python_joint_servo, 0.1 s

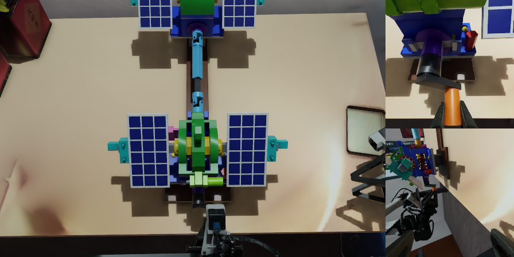R joints -39 149 71 -70 -46 -62, 225 -339 101, -1 93 -37, -7 -37 -93, 94. L joints -88 143 68 -15 -60 -88, 154 -38 71, 86 2 -51, 1 -100 -3, 18. Camera 12 -7 856, 41 0 -91, -1 -100 -1
right.servo_j([-0.680, 2.597, 1.237, -1.228, -0.800, -1.086])
right.gripper.move(0.094)
left.servo_j([-1.543, 2.488, 1.188, -0.267, -1.040, -1.534])
left.gripper.move(0.018)

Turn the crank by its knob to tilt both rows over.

left.servo_j([-1.546, 2.431, 1.215, -0.327, -1.055, -1.540])
left.gripper.move(0.000)
